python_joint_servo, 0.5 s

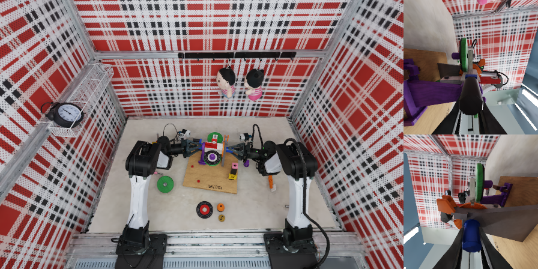R joints 7 128 51 85 -72 91, 398 -94 128, 19 98 3, 9 2 -100, 26. L joints -9 134 63 81 75 -92, 421 67 127, 9 -100 4, -11 3 99, 26. Camera -126 56 880, 64 0 -77, -1 -100 0
right.servo_j([0.120, 2.238, 0.883, 1.476, -1.253, 1.589])
right.gripper.move(0.026)
left.servo_j([-0.165, 2.342, 1.092, 1.415, 1.310, -1.614])
left.gripper.move(0.026)

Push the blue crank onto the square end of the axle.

right.servo_j([0.140, 2.229, 0.888, 1.446, -1.260, 1.570])
right.gripper.move(0.023)
left.servo_j([-0.185, 2.304, 1.090, 1.280, 1.347, -1.511])
left.gripper.move(0.000)
